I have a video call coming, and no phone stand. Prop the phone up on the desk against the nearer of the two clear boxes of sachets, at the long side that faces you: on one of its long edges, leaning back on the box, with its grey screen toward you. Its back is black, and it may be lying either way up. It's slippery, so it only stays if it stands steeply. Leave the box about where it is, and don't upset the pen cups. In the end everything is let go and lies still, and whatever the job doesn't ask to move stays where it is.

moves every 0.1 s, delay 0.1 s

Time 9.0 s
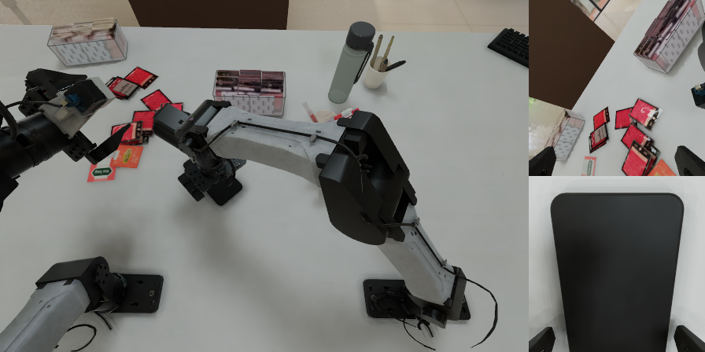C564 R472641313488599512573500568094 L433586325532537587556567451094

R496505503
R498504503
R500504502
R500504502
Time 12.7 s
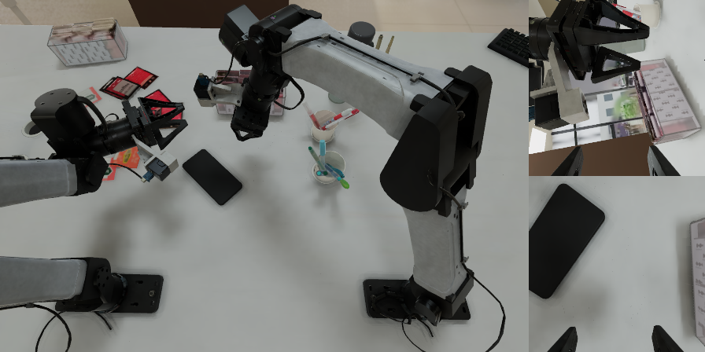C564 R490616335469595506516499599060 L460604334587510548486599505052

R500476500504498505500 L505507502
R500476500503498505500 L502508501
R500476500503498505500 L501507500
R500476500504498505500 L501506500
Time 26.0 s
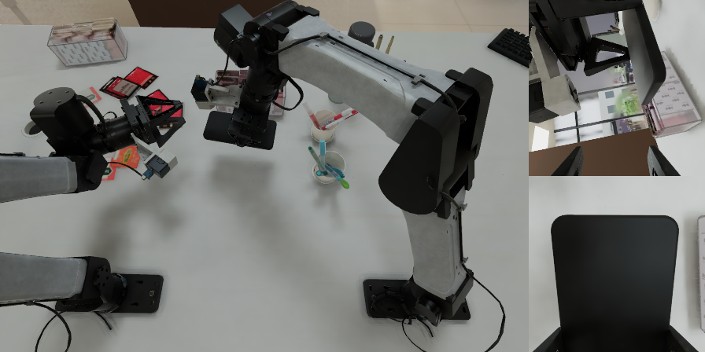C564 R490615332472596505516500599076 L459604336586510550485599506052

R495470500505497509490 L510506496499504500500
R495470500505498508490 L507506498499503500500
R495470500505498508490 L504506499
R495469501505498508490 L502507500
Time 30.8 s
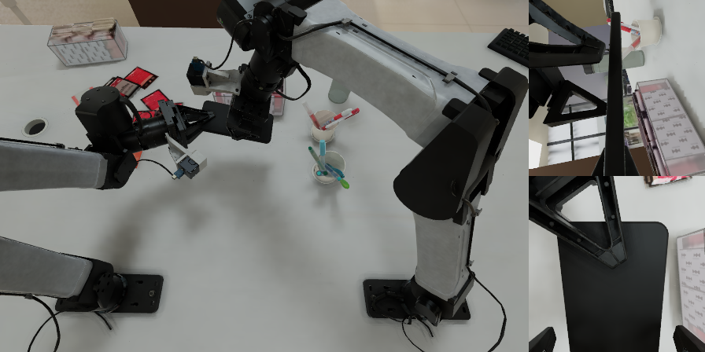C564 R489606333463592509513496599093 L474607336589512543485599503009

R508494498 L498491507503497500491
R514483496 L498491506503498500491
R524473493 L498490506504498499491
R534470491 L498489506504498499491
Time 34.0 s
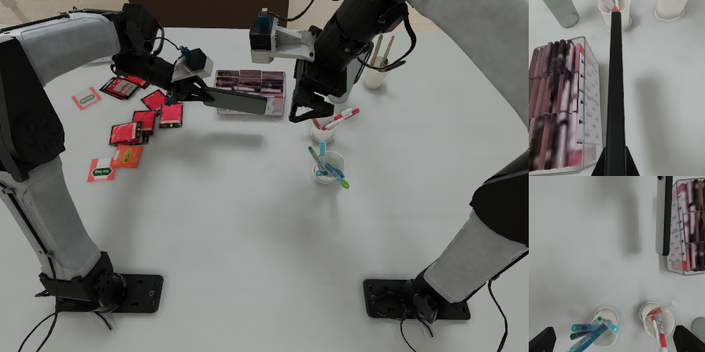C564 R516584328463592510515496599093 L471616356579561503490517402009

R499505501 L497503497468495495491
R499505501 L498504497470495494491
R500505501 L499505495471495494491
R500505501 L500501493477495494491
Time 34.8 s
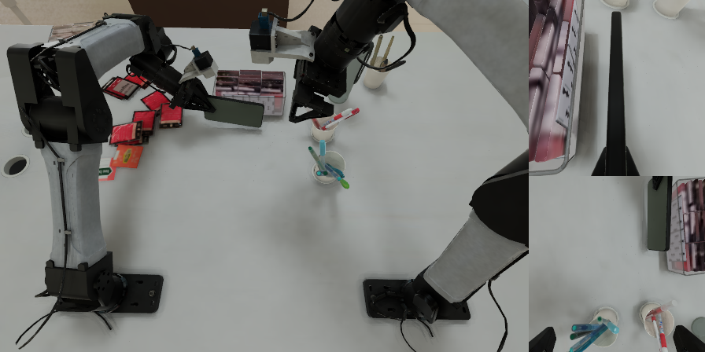C564 R516584328463593509515496599093 L469628358577562483495479402009

R500503501 L502490498494497493491
R500503501 L501493498494497493491
R500502500 L501494499495497493491
R500503500 L502492499496497493491
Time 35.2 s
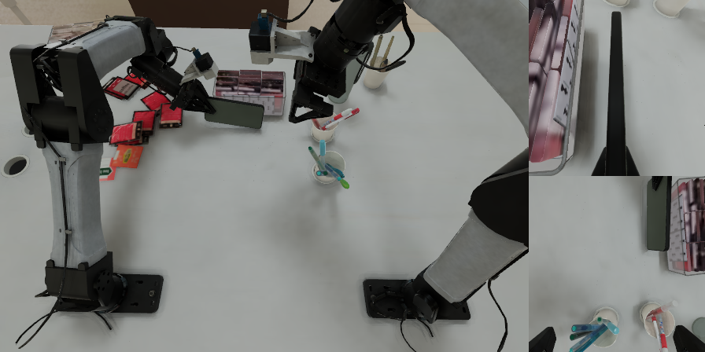C564 R516585328463593509515496599093 L469630358577561482495478403009

R500502500 L502492499496497493491
R500502501 L501494498495497493491
R500502501 L501494497495497493491
R500502501 L501493496494497493491
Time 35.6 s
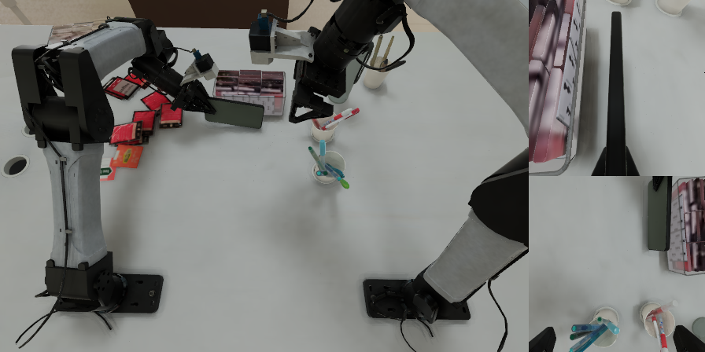C564 R516585328464593509515496599093 L469631358577561483495479402009

R499502500 L501492496494497493491
L501491497495497493491
L502491497495497493491
L502491497495497493491
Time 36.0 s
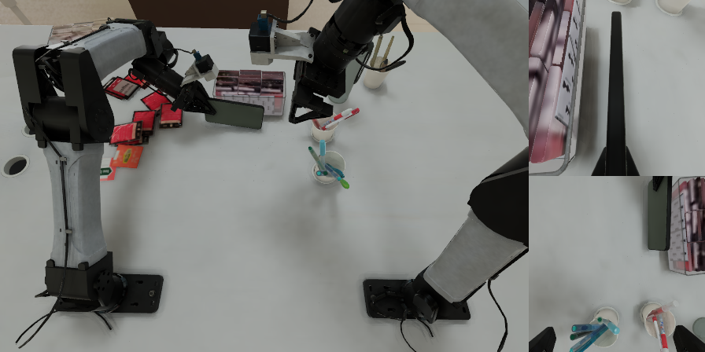C564 R516585328464593509515496599093 L469631358577561483495479402009

L501491496495497493491
L501490496494497494491
L501490496494497494491
L500490497495497494491
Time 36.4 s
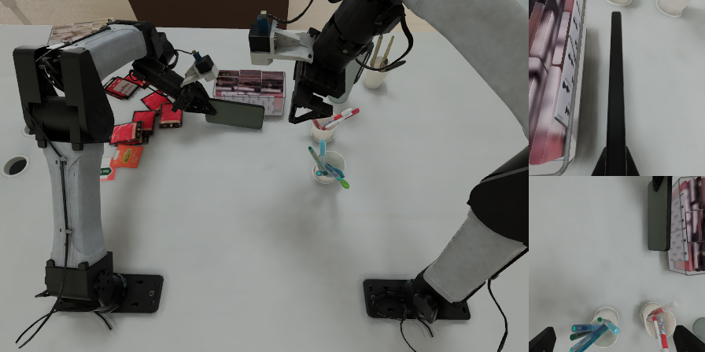C564 R516585328464593509515497599093 L469631358578560483495479402009

L500490497495497494491
L500490497495497494491
L501490497495497494491
L501490496495497494491
L501490496495498495491
L501490496495498495491
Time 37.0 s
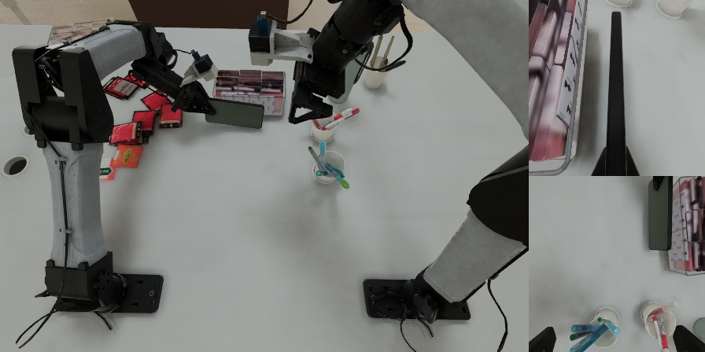C564 R516585328464593508515497599093 L469631358579560483496478402009

L502490497495498495491
L502490497496498495491
L502490497496498495491
L502490497496498495491
L502490497496498495491
L502490497496498495491
L501491497496498496491
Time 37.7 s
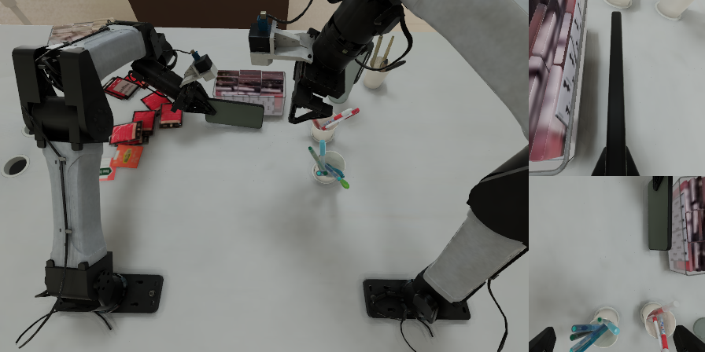C564 R516585328464593508515497599093 L469631358579559483496477403009

L501493498497499497491
L501495499
L501496499
L500497500
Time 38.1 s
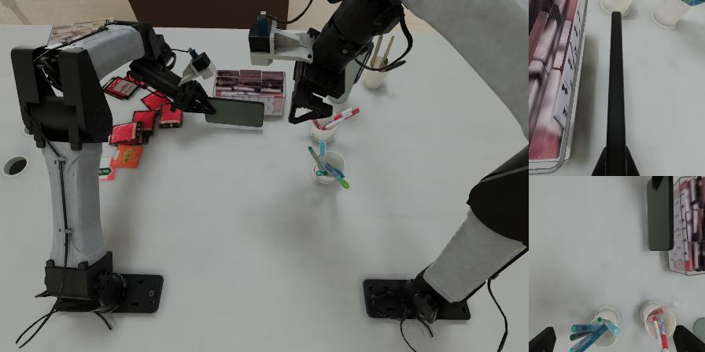C564 R516585328464593508515497599093 L469629357581556483497475403009

L500497501
L500497501
L498499505500499499491
L496500510
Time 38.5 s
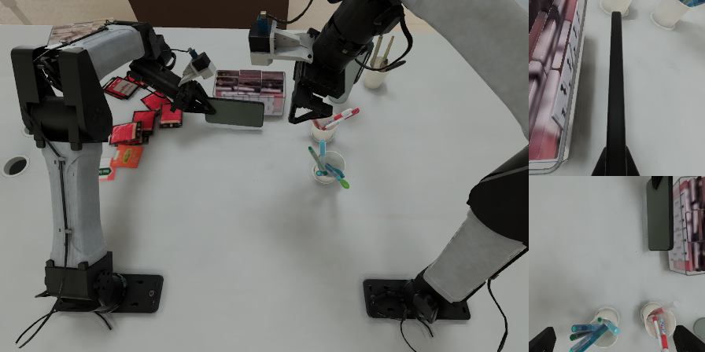C564 R516585328464593508515497599093 L469629357581556482497474404009

L495504513501498498491
L495507512501498497491
L497505506
L499505506
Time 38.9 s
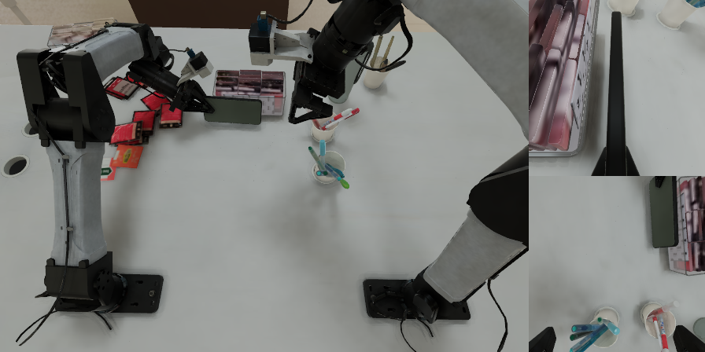C564 R516585328464593508515497599093 L468631360582554483499473404009

L501504506
L501505507503500499491
L500504507503500499491
L500505507504501499491
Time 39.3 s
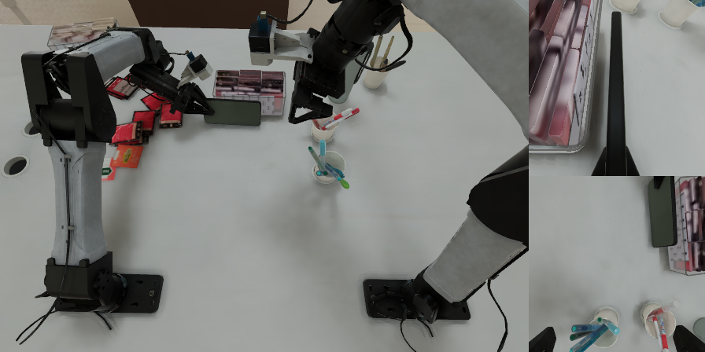C564 R516585328464593508515497599093 L467633360583553483499471404009

L500506506504501500491
L499508506504501500491
L499508505504501501491
L499507505504501501491
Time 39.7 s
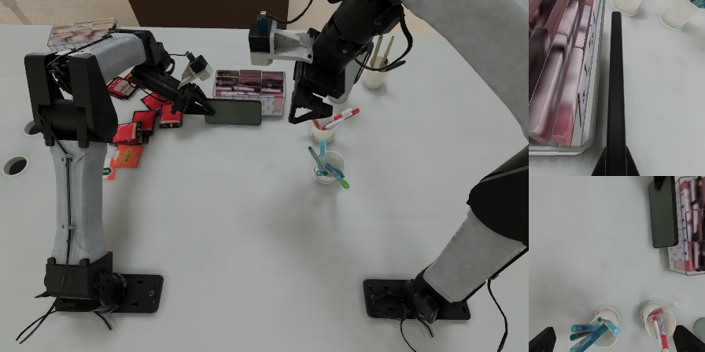C564 R516585328464593508515497599093 L468634361584552484499471404009

L498507504503501501491
L498507503503501502491
L498507503503501502491
L498506503503501502491
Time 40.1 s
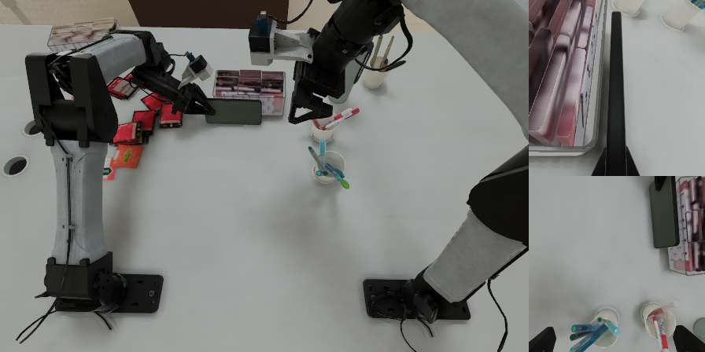C564 R516585328464593508515497599093 L468634361584551484499472404009

L498506502502501502491
L498506502502501502491
L498506502502501502491
L498506502502501502491
L498506502502501502491
L498506502502501502491
L498506502502501502491
L498506501502501502491
L498506502502501502491
L498506501502501502491
L498506501
L498506501
L498506501
L498506501
L498506501
L498506501
L498506501
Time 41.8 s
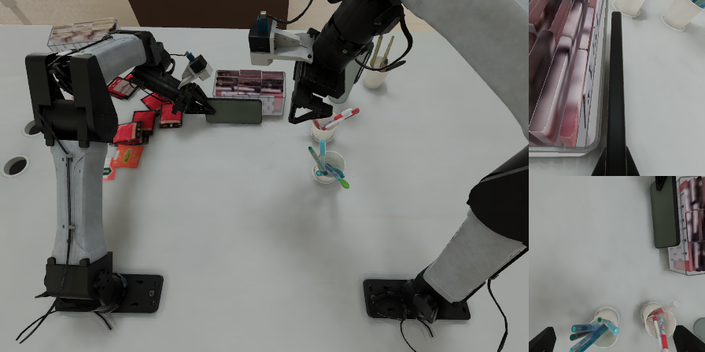C564 R516585328464593508515497599093 L468634361585551485499473404009

L498505501
L498505501
L498505501
L498506501
L498504501501501502514
L498502501501501502510
L497501500500501502508
L496496498
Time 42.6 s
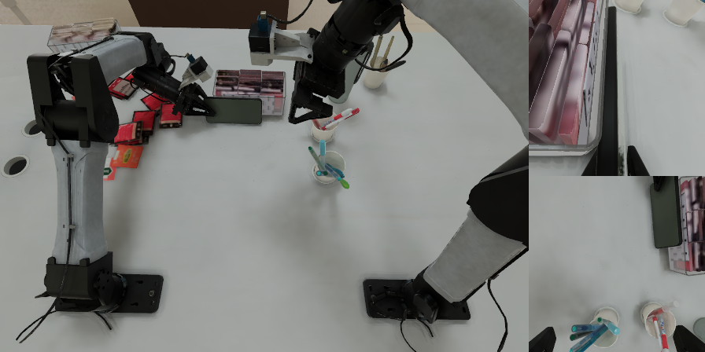C564 R516585328464593508515497599093 L468636362584552485498475403020

L489487499499500501505
L483482499498499501505
L471471498500499501519
L462463494501500501517
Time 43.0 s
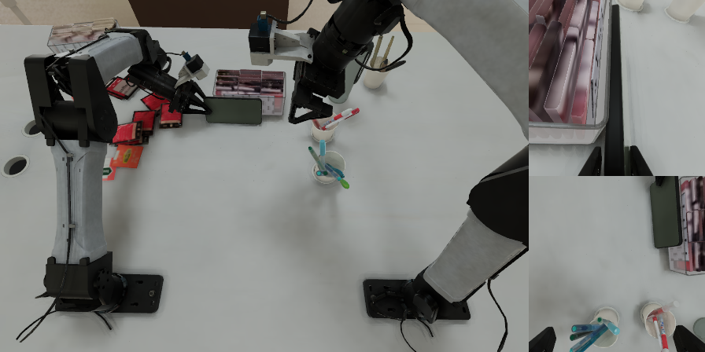C564 R516585328464593508515497599093 L464634364584553487498479402027

L464459486507500501528
L470457479512501501520
L484458473514502501510
L494451479520503501500
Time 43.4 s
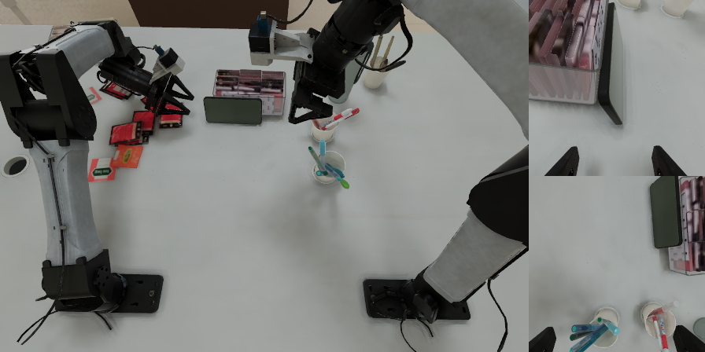C564 R516585328464593508515497599093 L452628362584553492500484401059

L500459489517502501500
L501471494511501501500
L501482498505500500500
L501487496
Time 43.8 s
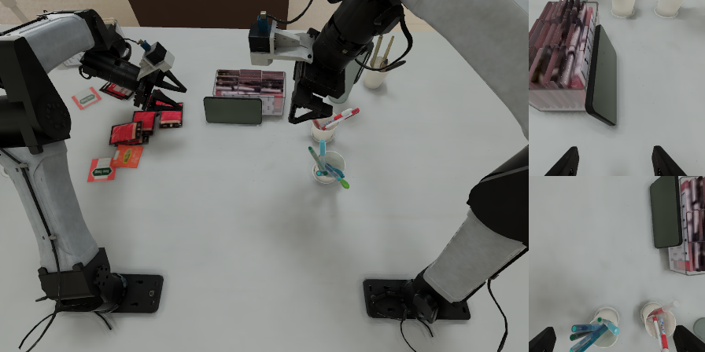C564 R516585328464593508515497599093 L451620359584555498498500400059

L501486495
L501486494
L501486494
L501486494
L501486494
L501486494
L502486494
L502486494
L502486494
L502486493
L502486493
L502486493
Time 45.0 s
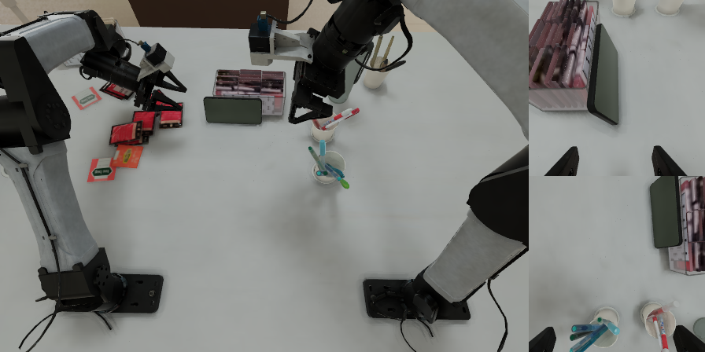C564 R516585328464593508515497599093 L451621359584555499498501400059

L501485494
L501485494
L501485494
L501485494
L501485494
L502485494
L502486495
L501489496
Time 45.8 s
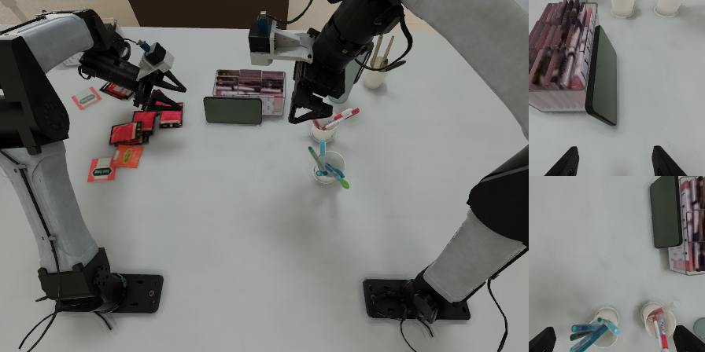C564 R516585328464593508515497599093 L451619359584555499498501400059

L501493497
L501495497
L501495498
L501495498
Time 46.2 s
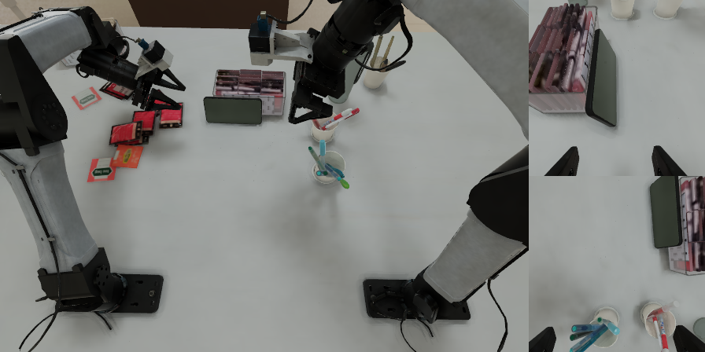C564 R516585328464593508515497599093 L451618358584555499498501400059

L501495498
L501495498
L501495498
L501495498
L501495498
L501495499
L501496499
L501497500
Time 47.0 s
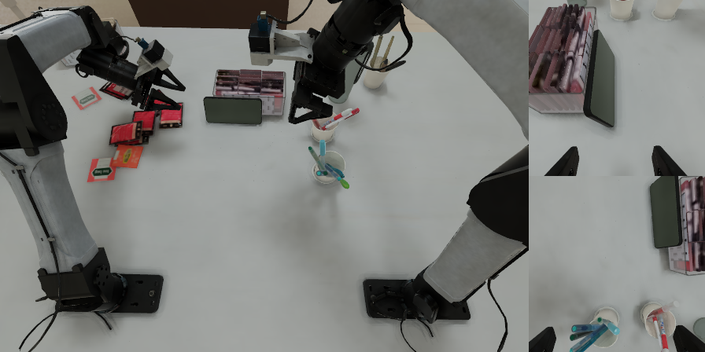C564 R516585328464593508515497599093 L451618358584555498498500400059

L501497500
L501497500
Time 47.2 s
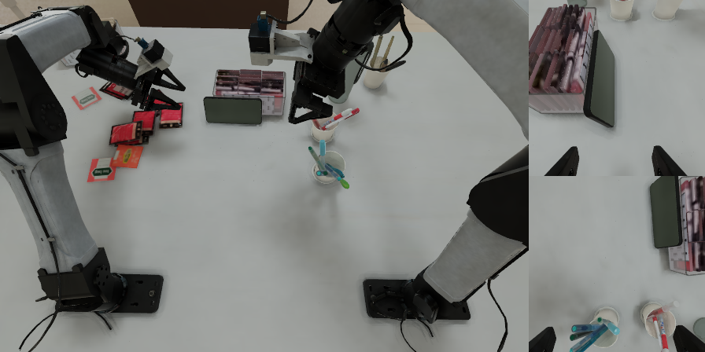C564 R516585328464593508515497599093 L451618358584555498498500400059

done
